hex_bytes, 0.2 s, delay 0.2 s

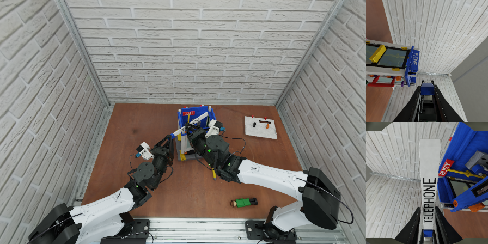R 28 600 446, -51 9 85, 22 97 3, 26. L -50 621 401, 33 -11 94, -22 -98 -4, 21. Camera 897, 1 78 62, 100 -1 0

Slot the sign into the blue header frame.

7F68067617F58077FA88B8038017FA800800800E3D
